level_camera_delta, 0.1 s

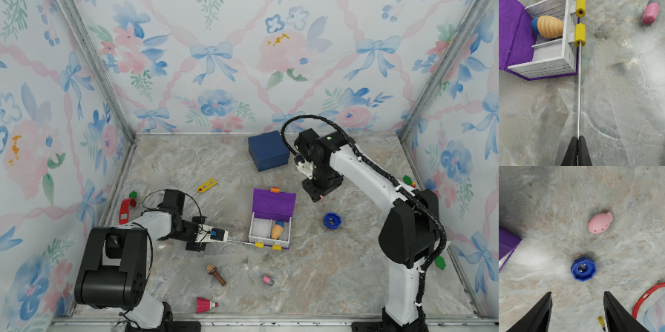R 217 745 479, 15 98 10, 84 -18 52, 50. L -98 841 378, 73 68 11, -15 31 -94, 3. Camera 881, 0 78 62, 100 0 0

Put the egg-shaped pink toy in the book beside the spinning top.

R505503523509529504501 L500500500500500500497
